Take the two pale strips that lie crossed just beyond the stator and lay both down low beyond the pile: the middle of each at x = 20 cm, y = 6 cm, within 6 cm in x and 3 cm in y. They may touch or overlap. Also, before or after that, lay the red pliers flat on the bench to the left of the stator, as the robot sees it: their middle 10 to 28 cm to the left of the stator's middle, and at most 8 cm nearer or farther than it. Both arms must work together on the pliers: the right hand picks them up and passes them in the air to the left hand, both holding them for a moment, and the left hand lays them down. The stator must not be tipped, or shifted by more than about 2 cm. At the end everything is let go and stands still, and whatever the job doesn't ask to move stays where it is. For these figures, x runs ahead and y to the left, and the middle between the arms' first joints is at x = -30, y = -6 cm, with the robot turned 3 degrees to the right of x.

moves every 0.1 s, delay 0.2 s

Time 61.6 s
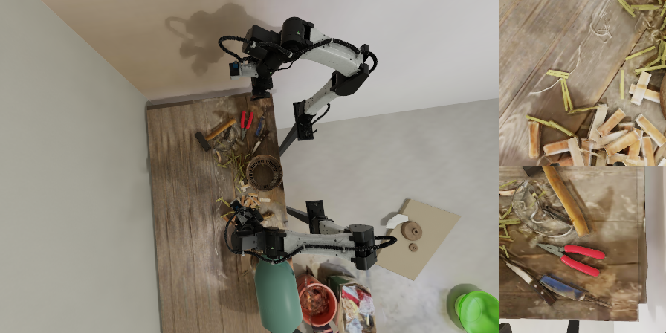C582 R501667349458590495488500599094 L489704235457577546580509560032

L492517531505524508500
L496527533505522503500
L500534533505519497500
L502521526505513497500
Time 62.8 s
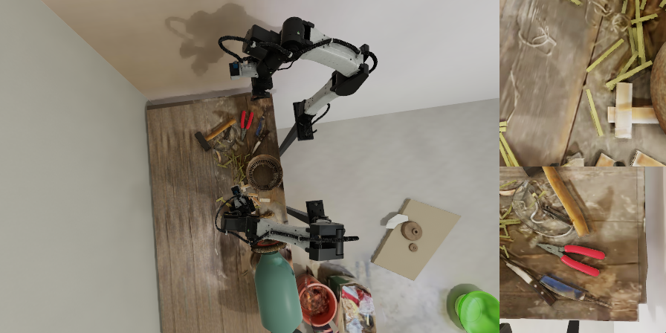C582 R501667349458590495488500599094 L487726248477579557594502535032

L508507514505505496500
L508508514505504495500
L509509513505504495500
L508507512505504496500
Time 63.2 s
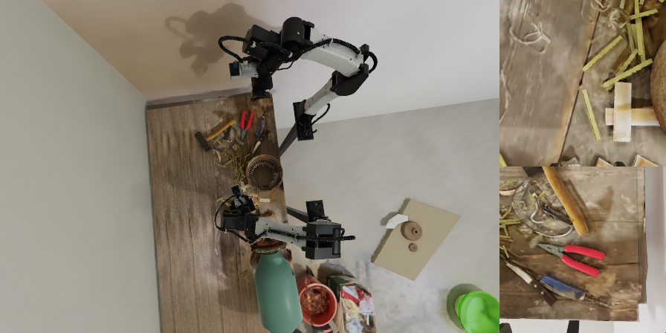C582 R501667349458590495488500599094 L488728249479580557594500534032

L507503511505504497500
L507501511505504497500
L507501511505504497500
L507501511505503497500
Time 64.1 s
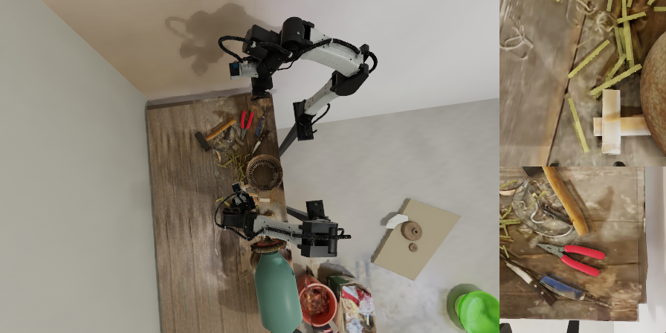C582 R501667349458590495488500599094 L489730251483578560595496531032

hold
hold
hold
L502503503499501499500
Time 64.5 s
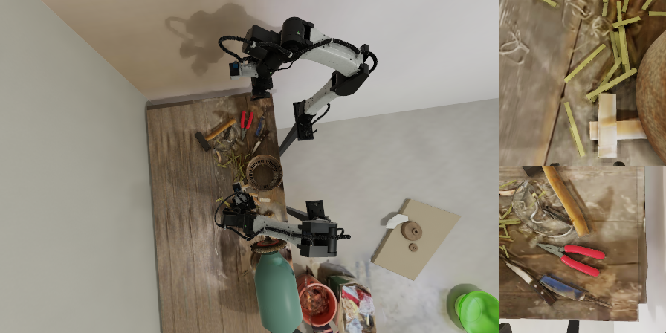C582 R501667349458590495488500599094 L490730252484577561595496531032

L504506506499502498500
L505509508499503497500
L506510508499503497500
L504509506499502497500
L503507504
L502508501499500498500
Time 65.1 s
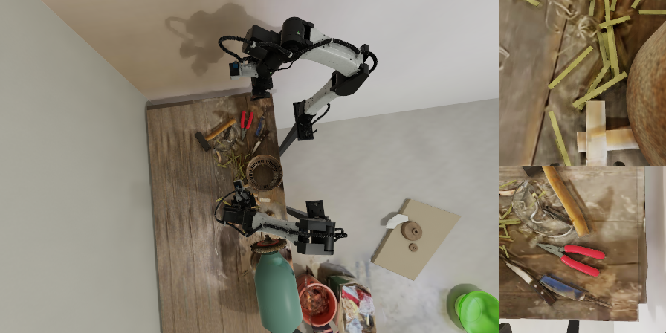C582 R501667349458590495488500599094 L492733255489578561596493527032

L501508499499500497500
L501509498499500497500
L501508498
L500506498499499498500
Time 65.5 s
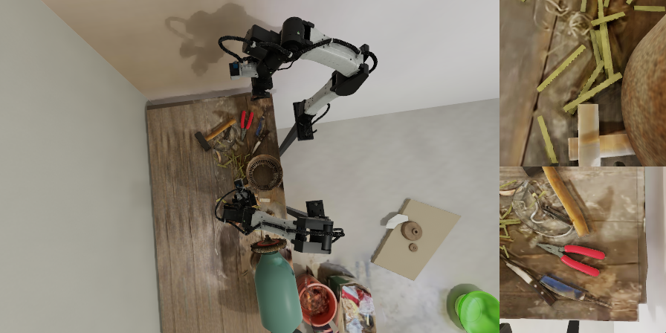C582 R501667349458590495488500599094 L493735256491579561596490526032

L500505498
L500506498499499498500
L500507498
L500506498
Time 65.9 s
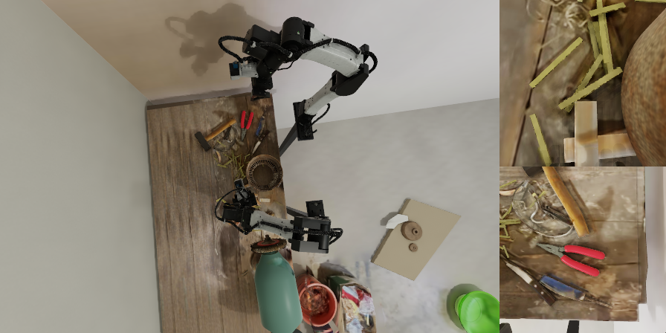C582 R501667349458590495488500599094 L493737256493579561596489526032

L499504497
L499503497
L499502498
L499502498
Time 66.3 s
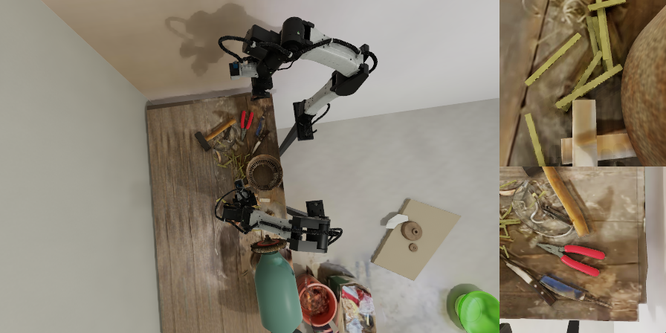C582 R501667349458590495488500599094 L493738256493579561596488526032

L499502498
L499502498
L499502498
L499502498
L499502498
L500502498
L500502498
L500502498
L500502498499499499495
L500502498499500499495
L500502499499500499491
L500502499499500499491
L500501499499500499491
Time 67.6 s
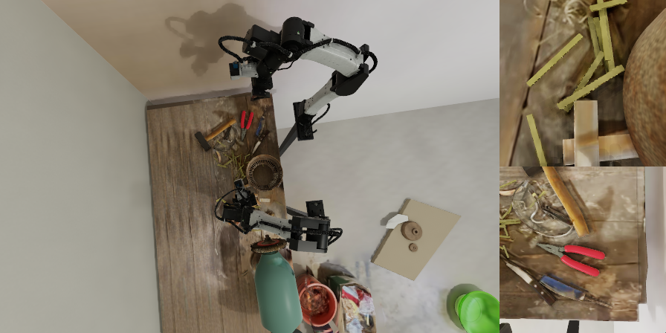C582 R501667349458590495488500599094 L493738256493579561596488526025

L501501499499500499491
L501501499499500499491
L502501499499500499493
L501501498499500499494
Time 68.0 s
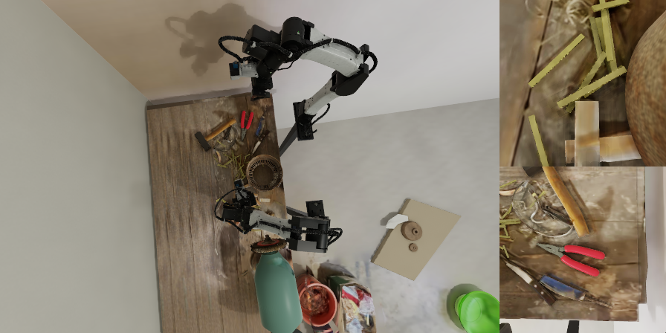C582 R501667349458590495488500599094 L493738256493579561596488526014

L501501499500500499495
L502501499500500499495
L502501499500500499506
hold
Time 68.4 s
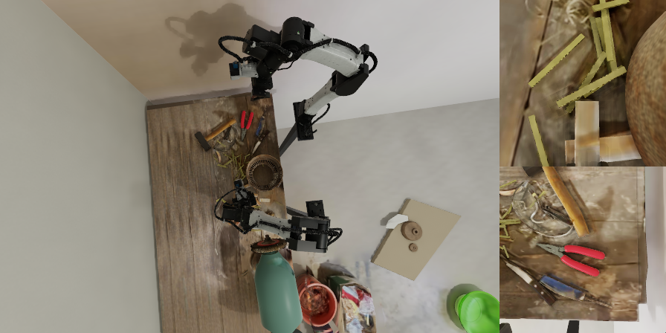C582 R501667349458590495488500599094 L493738256493579561596488526014

L502501500
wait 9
L499491500500500502500
L496481500500500505500
L492468500501500510500
L488455500502499514500
L478445496502499517500
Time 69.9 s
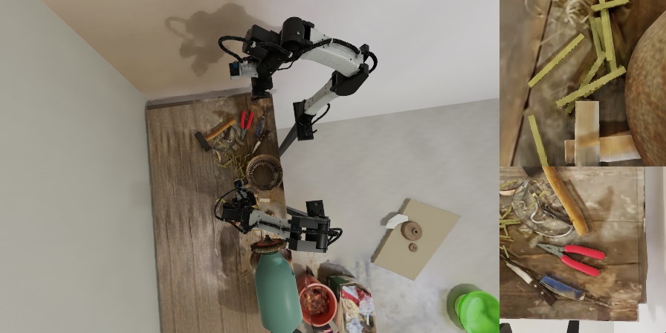C582 R501667349458590495488500599094 L493738256494579561596488526014

L468440492504499520500
L459451483503498516500
L452460476503498512500
L454469476502499508500
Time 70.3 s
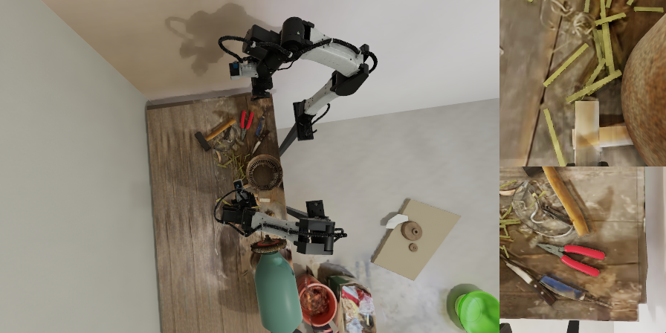C582 R501667349458590495488500599094 L489730252488579560596493529014

L458482476502500504500
L465489476502501501500
L465489475503501501500
L472485483503501503500
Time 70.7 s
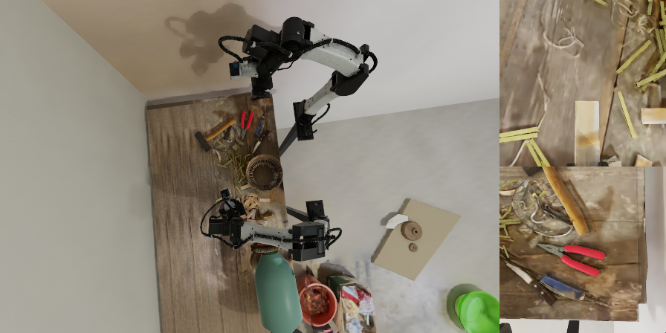C582 R501667349458590495488500599094 L476727243485580558594494532014

L472484483503501503500
L470485482503501502500
L464486479503500502500
L465494478503499502500
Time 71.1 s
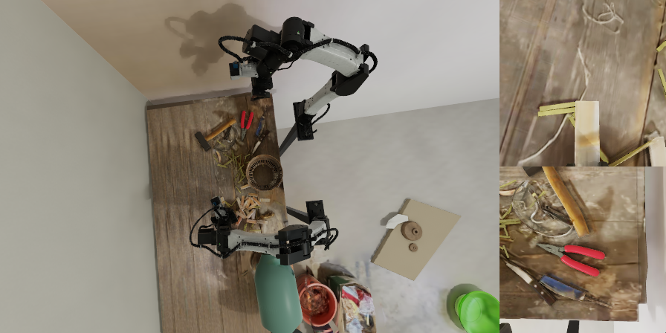C582 R501667349458590495488500599094 L468727236488581558594490534014

L471499481503499501500
L479497490503501502500
L482500496503502503500
L484500498503502504500
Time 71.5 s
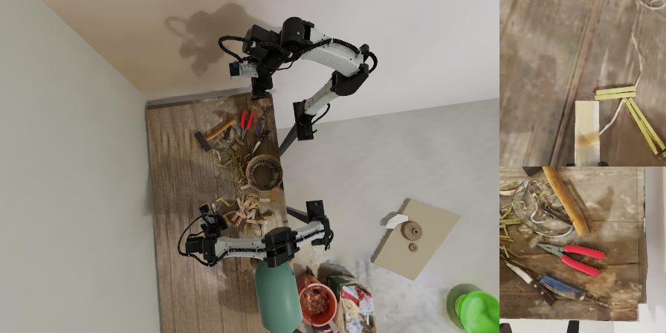C582 R501667349458590495488500599094 L458731228489581557592486536014

L482501498503501505500
L484497498503501506500
L485495498503500506500
L484493499503500507500
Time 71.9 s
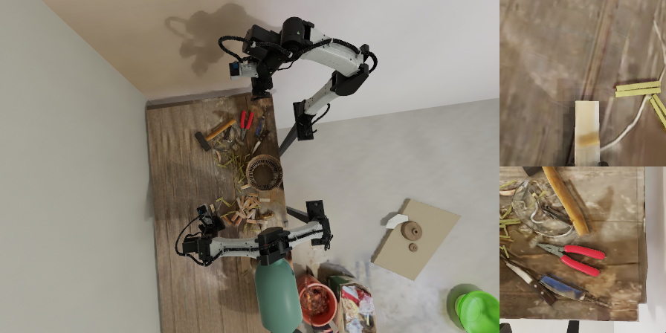C582 R501667349458590495488500599094 L457737227493581558592483535014

L483492499503500507500
L483493499503500507500
L484496499503500507500
L485498499503500506500
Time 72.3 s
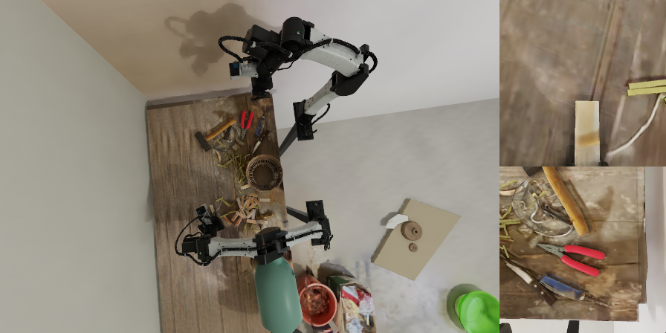C582 R501667349458590495488500599094 L455738227493581558592483536014

L486500499502501506500
L486500499502501506500
L489500499502501505500
L490500499501500505500
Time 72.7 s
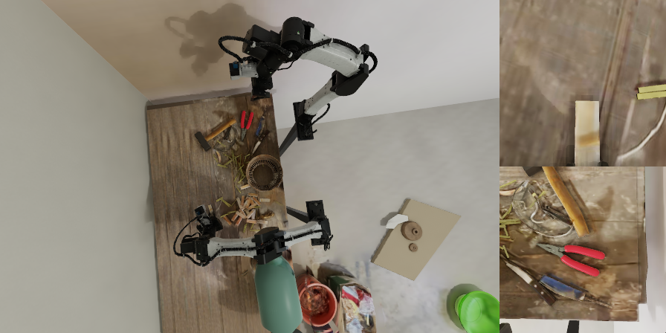C582 R501667349458590495488500599094 L454738227492580559592483535014

L491500499501500505500
L491500499501500505500
L491500499501500505500
L491500499501500505500
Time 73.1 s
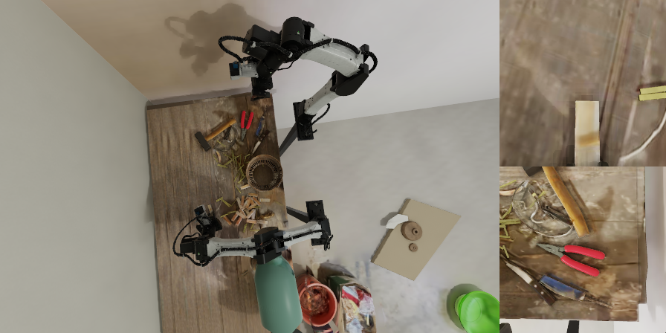C582 R501667349458590495488500599094 L453738227492580559592483535014

L491500499501500505500
L493500499501500504500
L496500500
hold
hold
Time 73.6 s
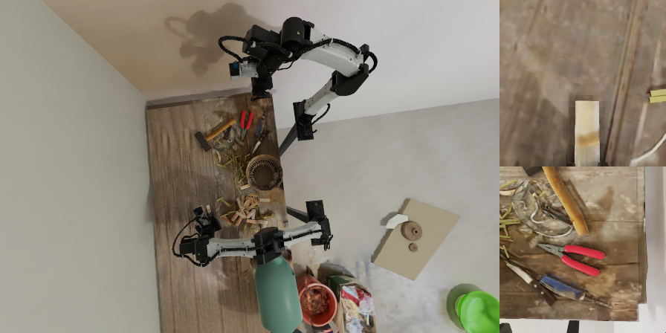C582 R501667349458590495488500599094 L451738227489579560593487535014

hold
L502500501
L502500500
L502500501
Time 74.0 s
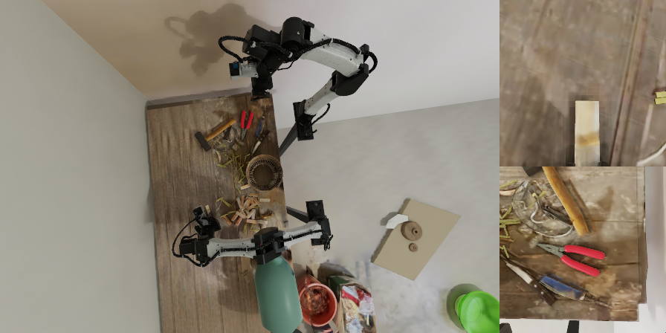C582 R501667349458590495488500599094 L451738227488579560593488535014

L502500500
L502500500
L502500500
L502500500
L502500501500500499518
L502500500500500499518
L502500500499500499512
L502501499
L502501499
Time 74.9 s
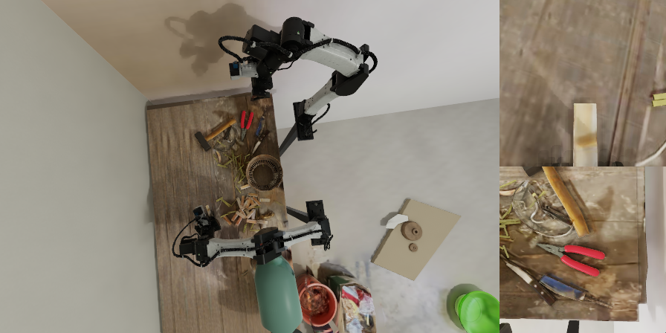C582 R501667349458590495488500599094 L451738227488578561593487535031

L502501499
L502501499
L502501499
L502501498
L501501498
L501501498
L502501499
L501501498
L502501498
L501501498
L501501498
L501501499
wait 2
L503490499499500501500
L504480499499500502500
L506467501499500505500
L504454503499501508500
L504447508500499509500
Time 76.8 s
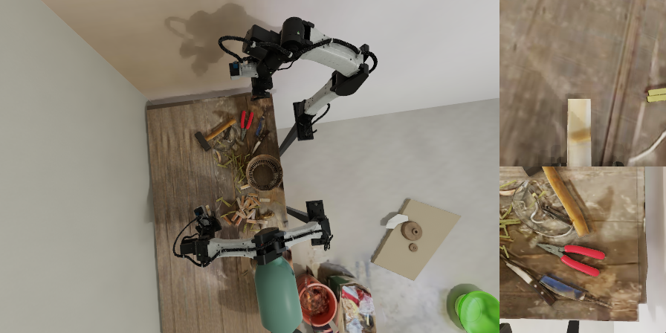C582 R501667349458590495488500599094 L453738226489580559593486535031

L500440512502497512500
L498443516502490509500
L492448518501485507500
L489456520501480504500
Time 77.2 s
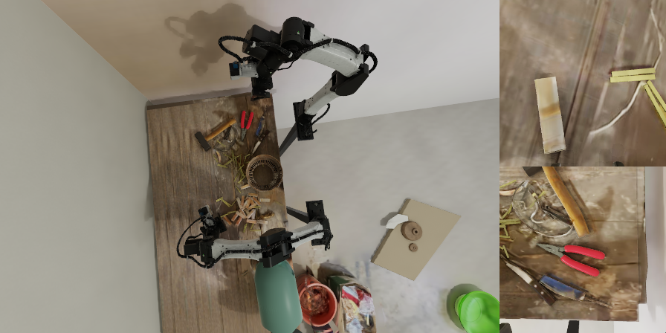C582 R501667349458590495488500599094 L461732226491583554591484539031

L489462520501478502500
L491465520501476501500
L491464520501475501500
L491463521501474502500
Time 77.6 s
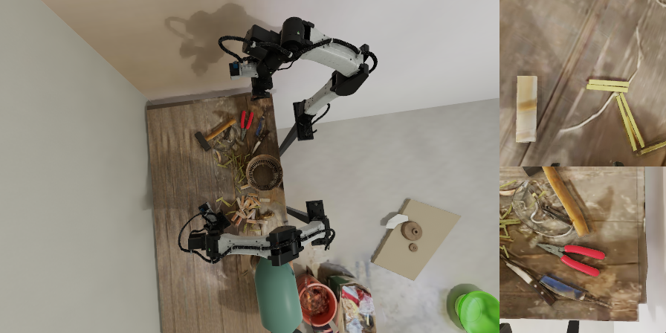C582 R501667349458590495488500599094 L465729230490588547580479557031

L491463522501474502500
L491464522500474502500
L491465522501473502500
L492466522501473501500
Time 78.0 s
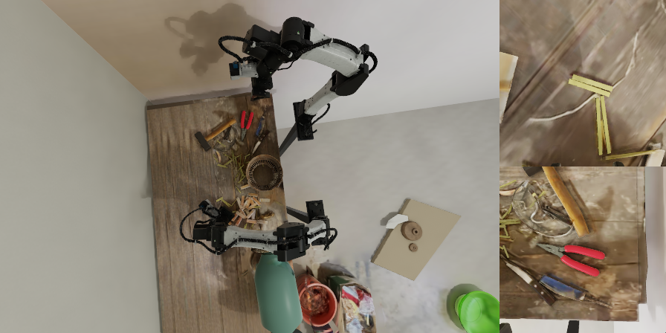C582 R501667349458590495488500599094 L469728234490592538561475575031

L493467522501473501500
L493467522501473501500
L496468522501473500500
L498468523502473499500
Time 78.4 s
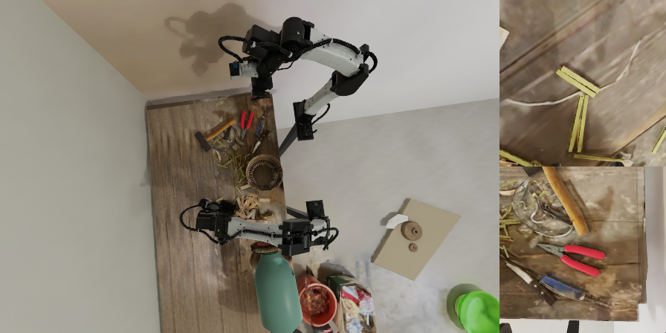C582 R501667349458590495488500599094 L473728238491595529538476589031

L500468522502473498500
L503468522502473497500
L503467523502473497500
L502467523502473498500
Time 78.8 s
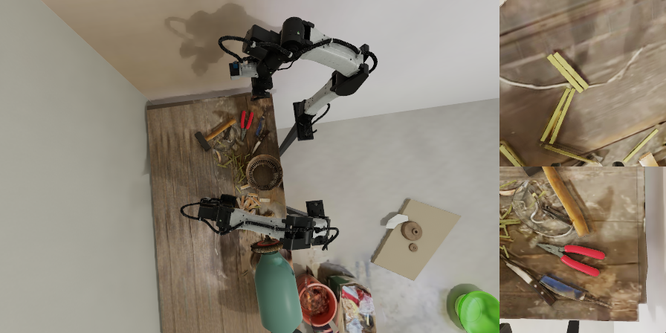C582 R501667349458590495488500599094 L476728243494597522513479597031

L501466524502473498500
L499467524502473499500
L498469523502473498500
L499474522502475498500
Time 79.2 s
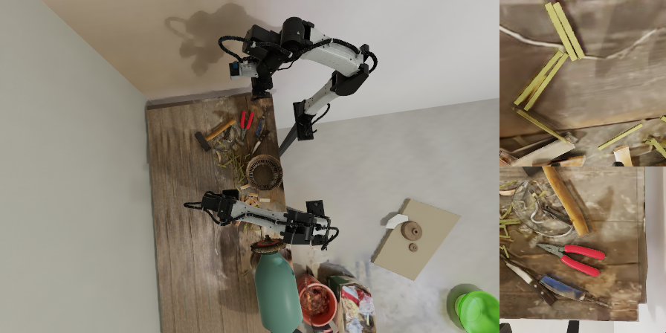C582 R501667349458590495488500599094 L481727247500599516487485598031

L500479522502477497500
L503491523502486496500
L505498524502493496500
L504503524502498496500
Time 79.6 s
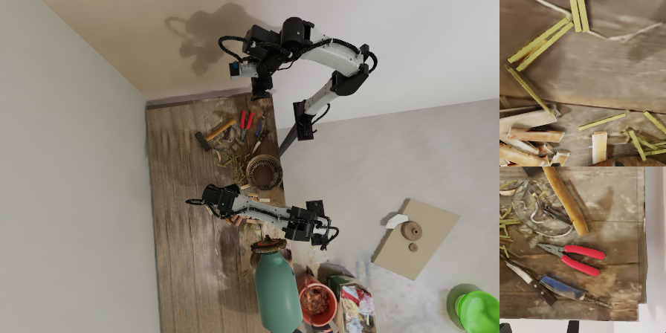C582 R501667349458590495488500599094 L484725251503599512466490593031

L502501521503499497500
L499499518503500499500
L496497517504500500500
L495497516504500501500
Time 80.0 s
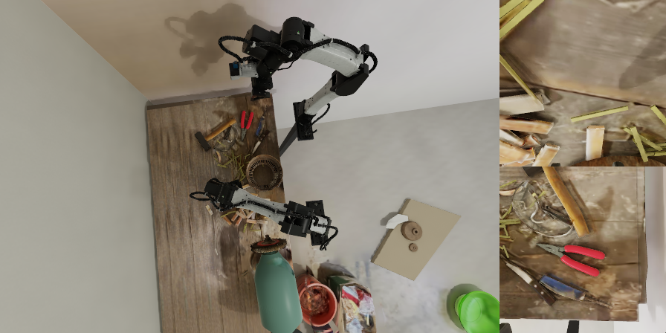C582 R501667349458590495488500599094 L488729254511599509465495593031

L496497517504501501500
L496497517504501501500
L496498516504501500500
L497499516504501500500
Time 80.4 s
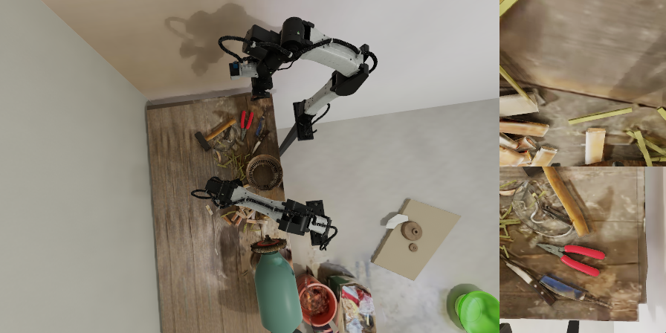C582 R501667349458590495488500599094 L490731255513599508466497594031

L496497514504500501500
L494493514505500502500
L493491513505500502500
L493491513505499502500
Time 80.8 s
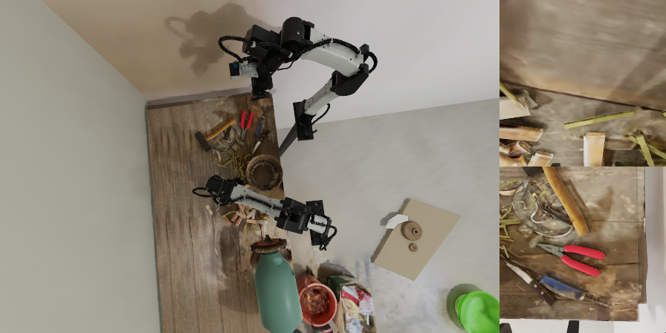C582 R501667349458590495488500599094 L490733256515599507467498594031

L493491513505499502500
L493491513505499502500
L493492512505500502500
L495494510504500502500
L498496507504500501500
L500499505
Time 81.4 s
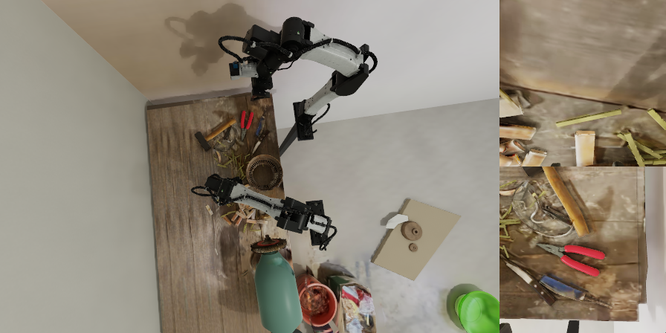C582 R501667349458590495488500599094 L489731258512599508467496594031

L500499504
L500499502
hold
hold
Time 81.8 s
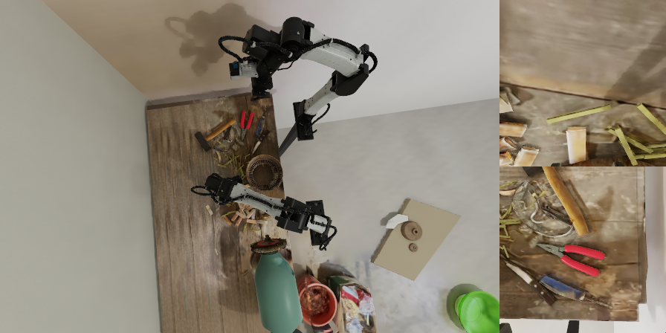C582 R501667349458590495488500599094 L489731259513599511466494594031

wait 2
L502503500499500499500
L506507500499501498500
L508510500498501497500
L510513499498501496500
L509514499498501495500
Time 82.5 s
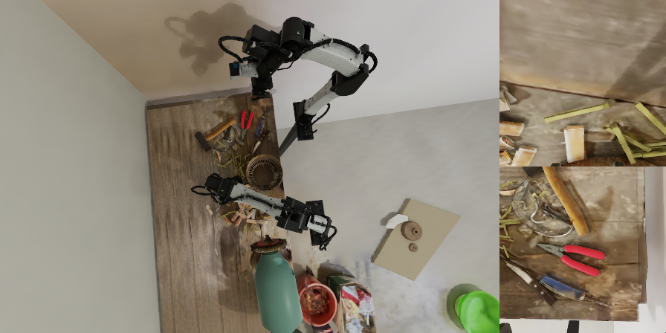C582 R501667349458590495488500599094 L490731259514598511467494594031

L507515498498500495500
L506517497498500495500
L506517497498500495500
L506516498498500496500
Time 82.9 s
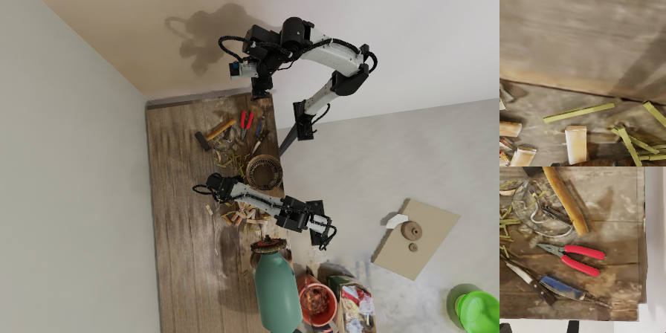C582 R501667349458590495488500599094 L491733259516598510467496594031

L506515498498500496500
L506515498498500496500
L505516498498500496500
L505517498498500496500
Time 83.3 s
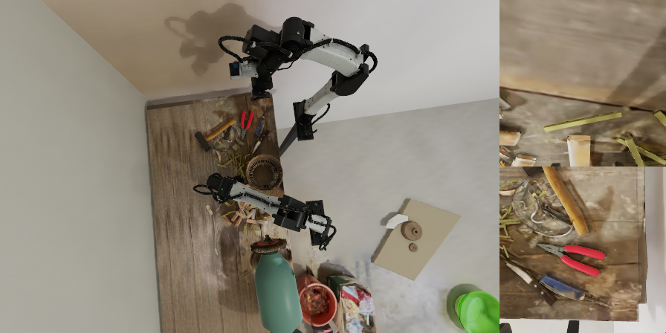C582 R501667349458590495488500599094 L491735259518598509467497594031

L505516498498500496500
L505514498498500496500
L504511498498500497500
L503509498
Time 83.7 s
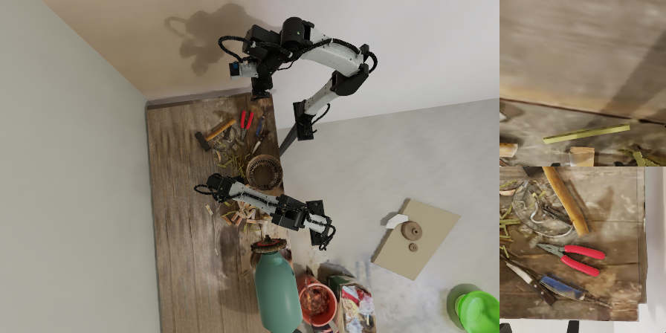C582 R501667349458590495488500599094 L492738259520598508467499594031

L503508499
L503508499
L503508499
L503507499
L502506499
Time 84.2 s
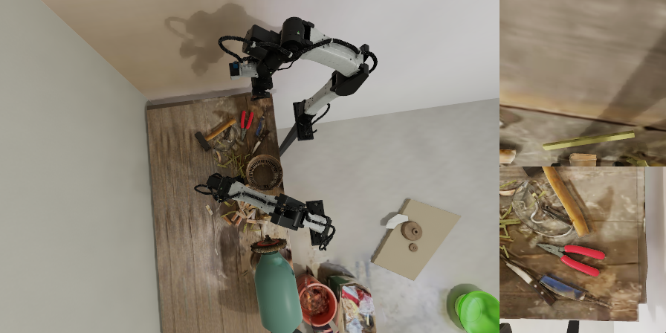C582 R501667349458590495488500599094 L492738259521597508467500594031

L502506499
L502506499
L502506499
L502506498
L502506499
L502506498
L502506499
L502506499
L502506499
L502506499499500499495
L502506499499501499495
L502506498499501499490
L502506498499501499490
L502506498499501499490
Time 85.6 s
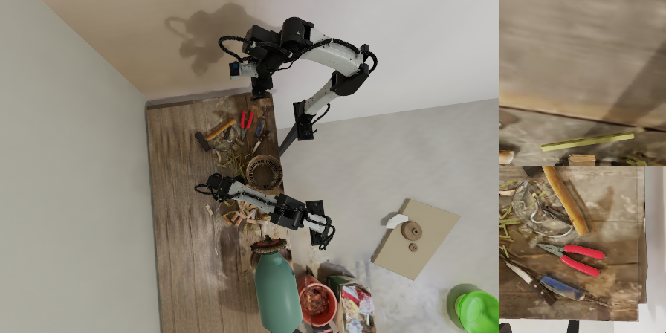C582 R501667349458590495488500599094 L492738259521597508467499594024

L502505498499501499490
L502505499499500499491
L501506499500500499493
L501506499500500499495
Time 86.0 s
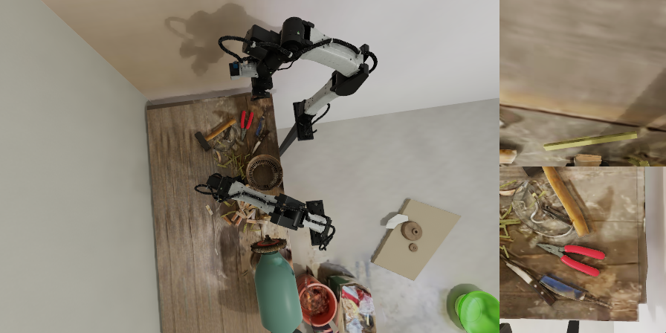C582 R501667349458590495488500599094 L492738259522597507467500594014

L501506499500500499495
L501505499500500499505
L501505499
L502505499
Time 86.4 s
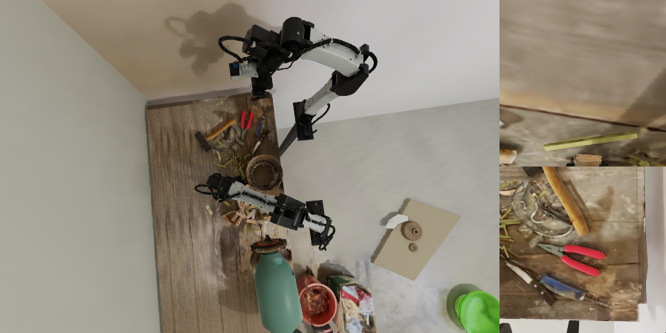C582 R501667349458590495488500599094 L492738259522597507467500594014

L501505499
L501505499
L501505499
L501505499
L501505499
L501505499
L502505499
L502506499
L501506499
L501505499
L499500499500500501500
L497494500501500502500
L495489500502500504500
L493484501502499506500
L491478501503499507500
L489473501503499509500
L487468502504499510500
L485462502505499512500
L485463502505499512500
L485463502505499512500
L485463502505499512500
L485463502505499512500
L485463502505499512500
L486464503504499511500
L486466504504500511500
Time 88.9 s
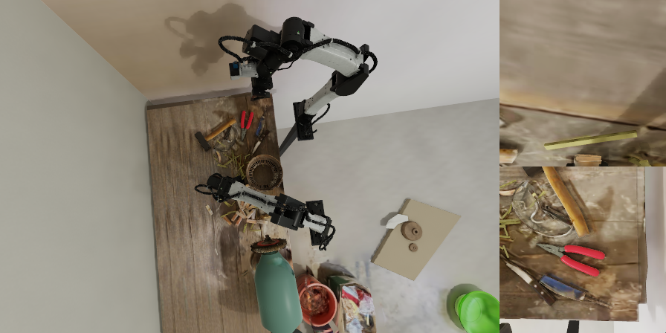C582 R501667349458590495488500599094 L493738259521597507467500595014

L486470504504499510500
L486477504504499509500
L485484503503499508500
L488492502502499506500
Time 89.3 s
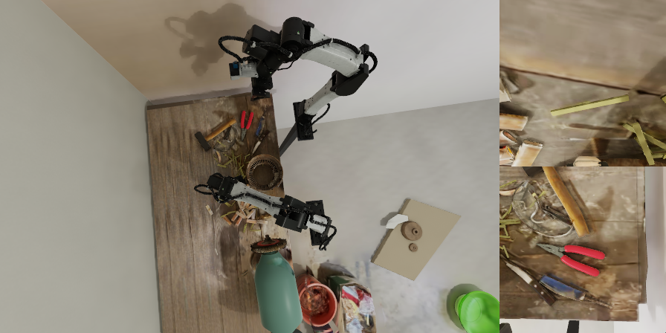C582 R501667349458590495488500599094 L492731259517598509467497595014

L501509498498500497500
L512524495496500491500
L514525494496500490500
L514524494496500490500
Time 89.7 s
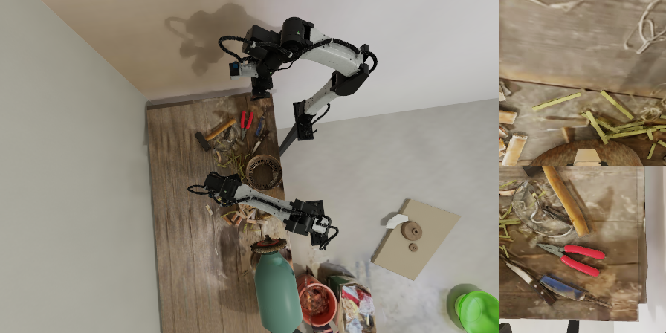C582 R501667349458590495488500599094 L485723261503599515468486594014

L513520495496500491500
L512513495497500493500
L510505496498500495500
L507501497499500497500
